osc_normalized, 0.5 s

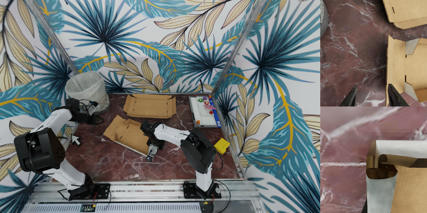R 234 -52 23, 0 -2 -100, 40 91 -2, 8. L 388 333 108, 36 -44 -83, -37 -88 30, 45. Camera -38 -64 798, 62 -1 -78, -1 -100 1

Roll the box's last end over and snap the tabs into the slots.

[0.000, 0.000, 0.000, 0.000, 0.000, 0.000, 1.00, 0.029, -0.003, -0.311, -0.081, 0.041, -0.020, 0.19]
